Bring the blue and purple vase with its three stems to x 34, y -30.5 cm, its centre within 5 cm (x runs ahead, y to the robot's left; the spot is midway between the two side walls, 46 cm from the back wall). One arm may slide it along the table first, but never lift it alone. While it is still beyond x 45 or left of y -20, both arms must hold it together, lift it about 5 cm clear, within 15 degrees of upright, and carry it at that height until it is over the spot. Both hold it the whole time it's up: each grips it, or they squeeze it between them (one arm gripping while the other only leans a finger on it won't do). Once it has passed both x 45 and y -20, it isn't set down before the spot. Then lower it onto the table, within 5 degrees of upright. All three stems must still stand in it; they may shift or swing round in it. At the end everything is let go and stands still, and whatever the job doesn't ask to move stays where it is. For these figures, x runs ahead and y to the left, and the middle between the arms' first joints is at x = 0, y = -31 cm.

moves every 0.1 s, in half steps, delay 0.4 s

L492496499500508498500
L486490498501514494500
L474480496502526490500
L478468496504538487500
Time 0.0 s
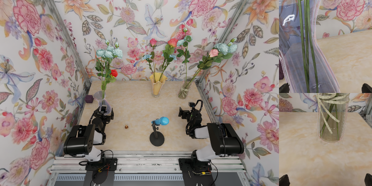C550 R592698380507529595600496494093 L432689375500509600598521498094

L482462497507550485500
L491464494505558483500
L497468491501564480500
L500474488497568479500
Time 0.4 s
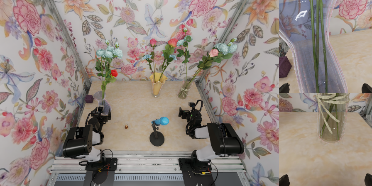C550 R592698380507529595600496494093 L426689375502509600598519496094

L500478486494568479500
L499480482494566479500
L501484480491558480500
L503488480491550482500
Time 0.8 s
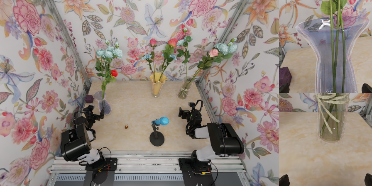C550 R592698380507529595600496494093 L418682375521504598597512479094

L511494482492536486500
L515502486494524489500
L512506488493516491500
L507506493495510493500
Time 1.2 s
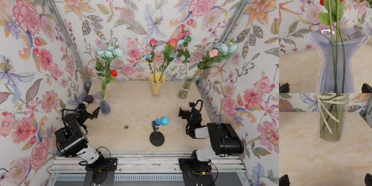C550 R592698380507529595600496494093 L413677374547501588588505453094

L503502494497506495500
L500502498497504495500
hold
hold
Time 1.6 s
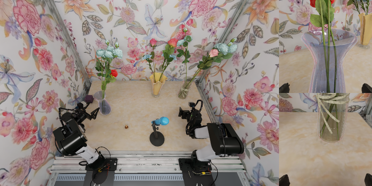C550 R592698380507529595600496494093 L415677373554501584584501446094

hold
hold
hold
hold
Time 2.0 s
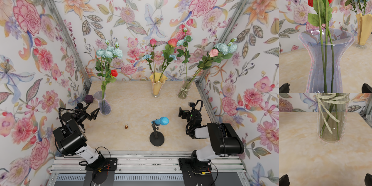C550 R592698380507529595600496494093 L415677373556501583583499444094

L505500509
L511500518
L523498534
L532498548
L539496559
L536496563504494503500
L530494560504492503500
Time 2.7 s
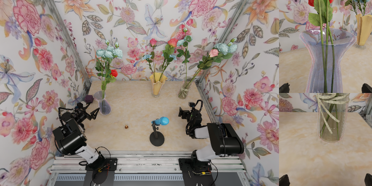C550 R592698380507529595600496494093 L416678373557501582582498443094

L529492558506492503500
L520492548506492503500
L516492539506492503500
R489498502502494500500 L508492526506492503500
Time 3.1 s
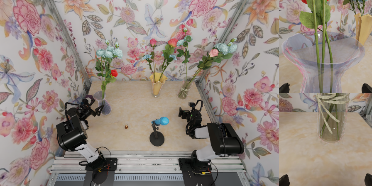C550 R592698380507529595600496494093 L422678381559502580580496441094

R479498505502490500500 L505490519506494503500
R454494508504478501500 L504490513506494503491
R433492511508468501500 L504492511506496503491
R412488515510456500500 L505492507506496503482
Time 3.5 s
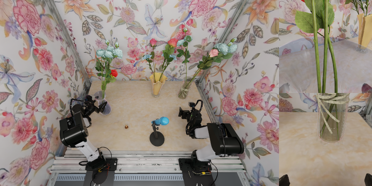C550 R592698380507529595600496494093 L426679388559502581581496442094

R403482520512452500500 L505494507506498503486
R424478517512462500500 L505492507506498503493
R422472519516460503500 L505492507505498505460
R416474518516456503500 L503492505506498503460
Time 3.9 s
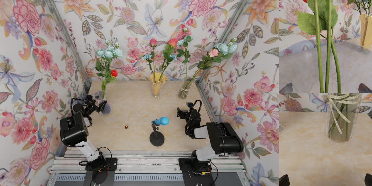C550 R586698381498529596600498503093 L426678389557502582582496443083

R428478516512464502500 L501494504504498503460
R420474515514460502500 L504496501502500502460
R414474516515456505500 L502496500502500502460
R429482512511464504500 L502496498
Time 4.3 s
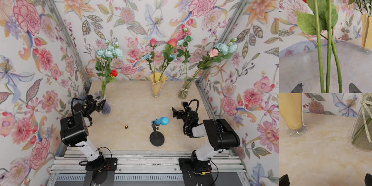C550 R575697383479526594597498522093 L426678389556502583583497444061

R423482511511460504500 L502498498
R415476510513458504500
R427480510511464504500
R422482507510460504500 L510500500
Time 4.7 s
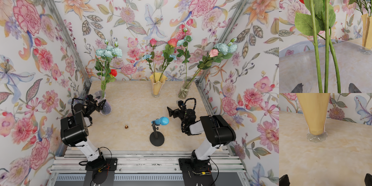C550 R564696386461521590592499540093 L426678390556502583583498444061

R418484506509456506500 L518502501
R430486506510464504500 L516502501
R424490503507460505500 L528502501502502500490
R416490502507456505500 L540504501500504500490
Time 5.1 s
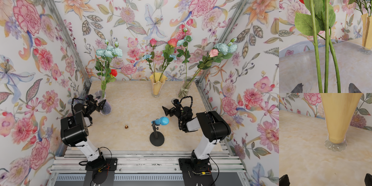C550 R552694388444516581582500557093 L427678390556502583583498444061

R430490504507464505500 L537504498
R425490501505462507500 L551504499500504498490
R421492501505458507500 L561504500500504498490
R433492503503464507500 L551504501
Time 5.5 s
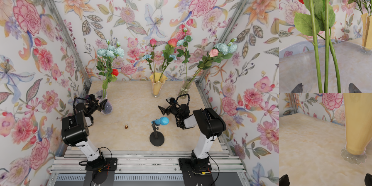C550 R543692389431513571572500570093 L430678391556502583583499444061

R427494500503460507500 L557504500496504497490
R423496497501458508500 L559504502496502497490
R435500499499464506500 L544504501
R429500498497462508500 L555504499496502497490
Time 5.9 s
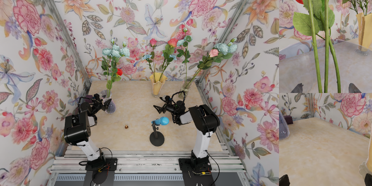C550 R531690392419508558558498582093 L438678392559501581581501441061

R423498497495458507500 L559504502496502497490
R437502499495464505500 L547504500
R430506496493460505500 L555504501496502497490
R426510495491458505500 L556506504496502497490
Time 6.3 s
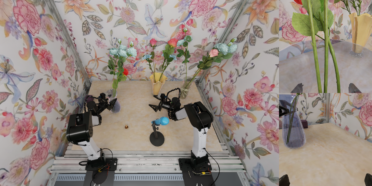C550 R521689393409503542542497591093 L448678393562502579579501438061

R440512498489466504500 L544504503
R436514495487464504500 L554506507496502497490
R438512495487462504500 L553506511496502497490
R447510501489468502500 L545506512
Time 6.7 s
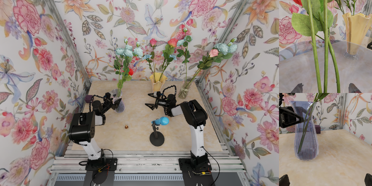C550 R510686394403498525525495597093 L457678394563502577577501437061

R458512495490474500500 L541506511
R471512491490480500500 L534506512496500497490
R474512498490484500500 L533506512
R476516498490488498500 L529506511496502497490
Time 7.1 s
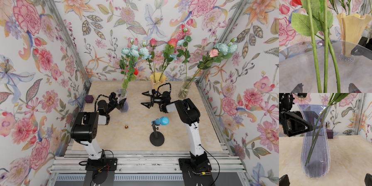C550 R500685396400495507507496600093 L467678394565502576576501435061

R482516497492490499500 L519506509
R487514496492494499500 L515506509
R492516499492496499500 L515506507
R494516499492498499500 L519506507
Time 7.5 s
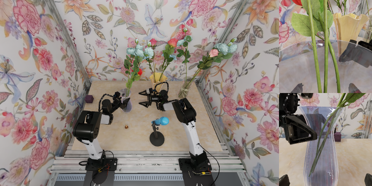C550 R496685395400494497497497600093 L473678395566502575575501434061

R494516499494498497500 L519506507
R494516501494498497500 L519506507
R494514501494498497500 L513506506496502497490
R494512501 L509508506
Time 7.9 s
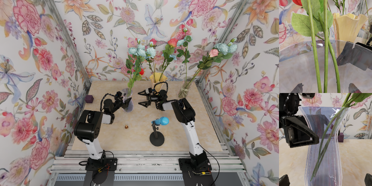C550 R495685395400493495495498600093 L476678396566502575575501434061

R498508502 L505506505
L503506505
L503508505
L503508505
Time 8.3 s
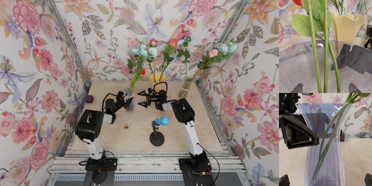C550 R494686395400494494494499600093 L479678396566502575575501434061

L502506502
L502506500
L500506498
L500506498
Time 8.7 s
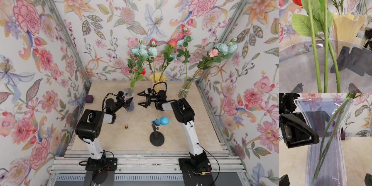C550 R494687395400495494494501600093 L479678396566502575575500434061

L500506498
L500506498
L500506498
L500506498
L500506498
L500506498
L500506498
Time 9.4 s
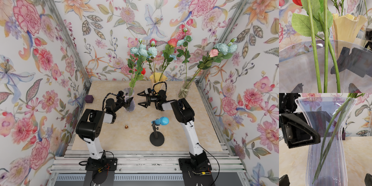C550 R494687395400495494494501600093 L479678397567502575575500433061

L500506498
L500506498
L500506498
L500506498
L500506498
L500506498
L500506498
L500506498
L500504498
R486500500502496500500 L500506498
R474500500502494498500 L500504498
R452502498500488498500 L500504498
R439508492499486496500 L500504498
R449512491495488495500 L500504498
R457516491493488495500 L500504498
R465514494493490495500 L500504498
R466512496495492495500 L500504500
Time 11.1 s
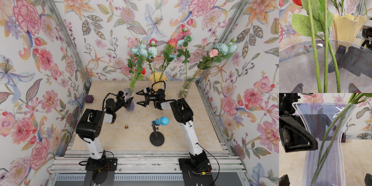C550 R490685396401494490491498600093 L479678397567501575575500433061

R470510495493492495500 L500504498
R473510491494492497500 L500504498
R475512494494494497500 L500504500
R479512494494494497500 L500504500
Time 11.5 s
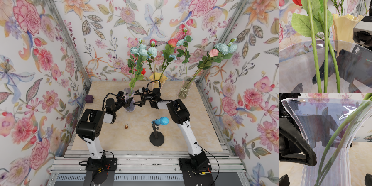C550 R482686395401495484484498599093 L479678397567501575575500433061

R479510494492494497500 L500504500
R483508495494496497500 L500504500
R485508493494496497500
R487508494492496497500 L500504500
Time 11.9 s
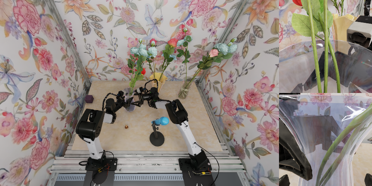C550 R478686394402495481481497598093 L479678397567501575575500433061

R490508496494498497500 L500504500
R492510497494498497500 L500504500
R495508495494498497500
R494508497494498497500 L500504500
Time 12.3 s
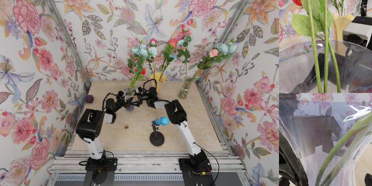C550 R476686394402496479479497598093 L479678397567501574574500433061

R494508497494498497495
R496506497496498499495
R496504497
hold
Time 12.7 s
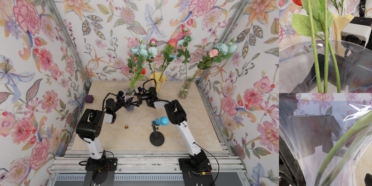C550 R476686394402496479479498598093 L479678397567501574574500433061

hold
R500494500
R502494500502500500460
R502496500502502500460
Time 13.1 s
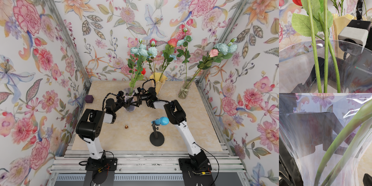C550 R475687394403496478478500598089 L479678397567501574574500433061

R502496502502502500460
R502496502500502500460
R502498502500502500460
R502498502
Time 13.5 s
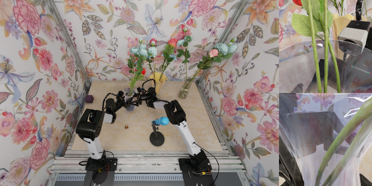C550 R475687393403496477477501597074 L479678397567501574574500433061

R502496500
R502498500
R502498500
R504488501 L498490500
R504478501 L496478499
R504458501 L496456499
R502438500 L496436501
R500422500 L498420500
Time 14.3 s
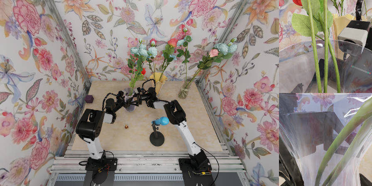C550 R475687393403496477477501597074 L479678397567501574574500433061

R500406500506500503490 L500404502510500500490
R502402502509500506490 L502400502518502499490
R503398505515502509490 L504396503527502498490
R503402505518502511490 L504398503533502498490
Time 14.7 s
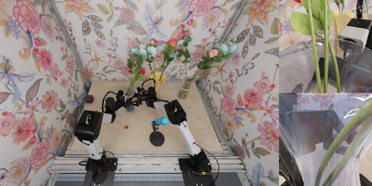C550 R475687393403498477477507597074 L479678396567509574575495434061

R503402505520504514490 L504398503537502498490
R503402507522504514490 L504398503539502499490
R503402507524504514490 L504396503539502499490
R503402507524504514490 L506396503539502499490
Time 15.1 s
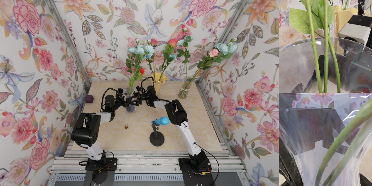C550 R475686392403500476476512596074 L478678396566515574575489435060

R503400507524504514490 L506396503539502499490
R503406507524504514490 L504402503539502499490
R503424505520502514490 L504420503535502500490
R501450504514500511490 L504446503526500500490
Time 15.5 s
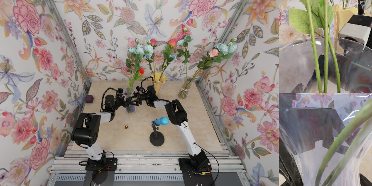C550 R475686392403500476476513596074 L478678396566515573575488435060

R500476500507500505490 L501472504516500501490
R498492498 L500490502508498499490
R497500495
R497502495
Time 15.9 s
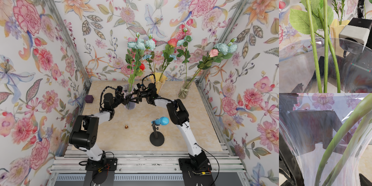C550 R475675393403497478478502597074 L479666396567505574574496433060

R497504495
R498506498 L499504504
R500506498 L499506504
R500508500 L497506504
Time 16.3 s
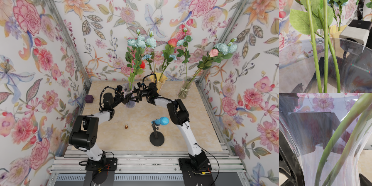C550 R475674393403496478478500598074 L479665396568503574574498432060

R500508500 L497506504
R500508500 L497506504
R500508500 L498506502
R500508500 L498506502
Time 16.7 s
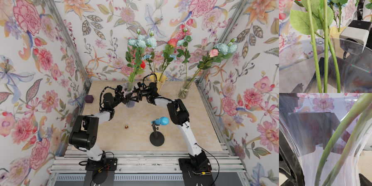C550 R475673393403496478478499598074 L479664396568502574574499432060

R498508500 L498506502
R498508500 L498506502
R498506500 L498506500
R498506500 L498504500
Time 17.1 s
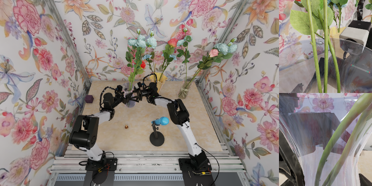C550 R476673394403496478478499598074 L479664397568502574574499432060

R500506500 L498504500
R500504500
R498504500
R507504495500502500490 L507502495500502502490
R516504491 L514502488
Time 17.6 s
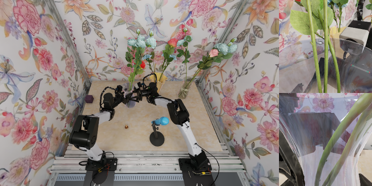C550 R476673394403496478478500598074 L479665397567502574574498433060

R532506477500506500490 L533502475500506502490
R548500468502508502490 L546498465502510500490
R562492456504512503490 L561488454504512501490
R569484451507514505490 L568480449506512501490
R551478462509510506490 L549474460508510501490
R551478462511510506490 L549476460508510501490
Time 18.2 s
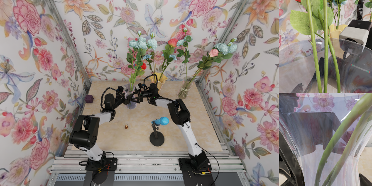C550 R478676392402497479479503598074 L482667395568504573573496432060

R556486459509512506490 L554482455506510501490
R551490462508510503490 L548488459504510501490
R553488460510510504490 L552486458506510501490
R558488459510512504490 L554486455506510501490
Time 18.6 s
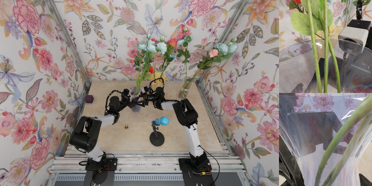C550 R488676385401497485485505599074 L492667388573504569569496428060

R549492462508510503490 L547490461504508501490
R551494462507510505490 L548492459504508501490
R553498460507510505490 L550496458504510503490
R549516464507510505490 L545514461502510502490
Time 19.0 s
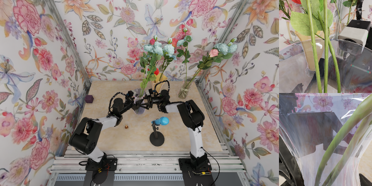C550 R496675379400497491491504599074 L501666382576503565565496424060

R535528472508508503490 L533528471504506501490
R518542487508504503490 L515542486
R512550492506504503490 L509548493
R507548497 L502546498
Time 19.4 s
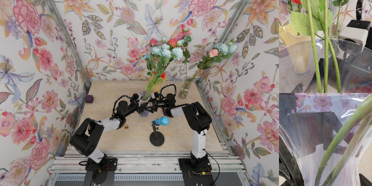C550 R505675373400497496496504600074 L509666376580503561561497421060

R503548496 L502548498497502506490
R503544496 L502542498495502505490
R503538496 L502538498495502505490
R503536496 L502538498495502505490
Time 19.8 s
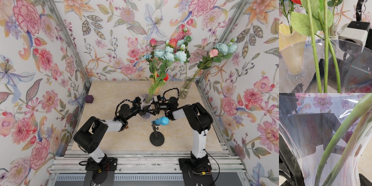C550 R508679371400497498498501600074 L512670373581499559559499419060

R505538497 L502538498495502505490
R503536494 L502536498495502505490
R503538494 L502538498495502505490
R503538494 L502538498495502505490
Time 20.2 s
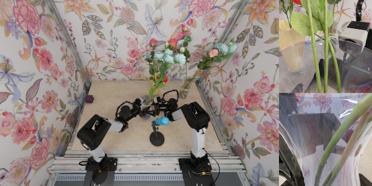C550 R508682371400496498498501600074 L512673373581499559559499419060

R503534494 L502534498495502505490
R503530494 L502530498493502507490
R503524494 L502524498493502507490
R503524494 L502524498493502507490
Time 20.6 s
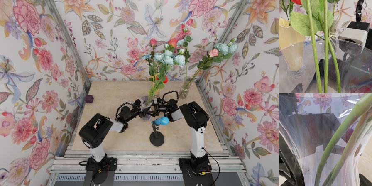C550 R508684371400496498498500600074 L512676373581498559559499419060

R503524494 L502524498493502507490
R503524494 L502524498493502507490
R503522494 L502522498493502505490
R503518496 L500520498495500505490
R502512498 L498512500
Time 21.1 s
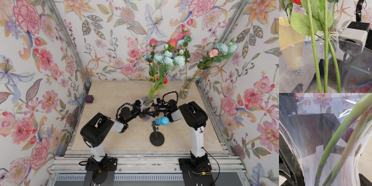C550 R508685371400496498498500600074 L512677373581498559559499419060

R500508498 L498508502
R500508498 L498508502
R500508500 L496508501
R500508500 L498508502
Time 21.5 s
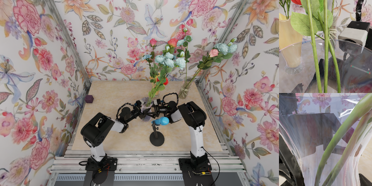C550 R509687370400495499499501600074 L513679373581501558558499419060

R500508500 L498508502
R500508500 L498506502
R500508500 L498506500
R500508500 L498506500
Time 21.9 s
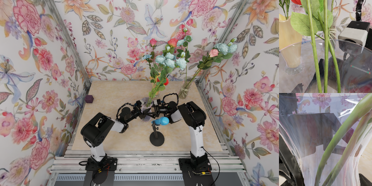C550 R509687370400495499499500600074 L513679373581501558558500419060

R500506500 L498506500
R500506500 L498506500
R500506500 L498506500
R500506500 L498506500
R500506500 L498506502
R500506500 L498506500
R500506500 L498506500
R500506500 L500506500
R502506500 L500506502
R502506500498498498520 L500506502496500499534
R502506500498498498520 L500504502496500499534
R500506500498498498519 L500502500496500499529
R500492498 L504480501507502495500
R500484498 L506468501513502494500
R500482498 L506466501515502494500
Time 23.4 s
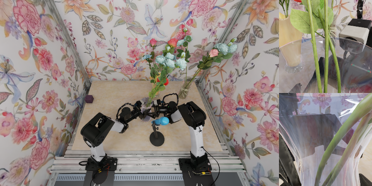C550 R509688370400495499499499600084 L513681372581504558558499419078

R500484498 L504466503513502494500
R511482498498500502500 L494466497513502494500
R520482499502502500500 L487468492513502494500
R537480496504506499500 L473470477511502496500
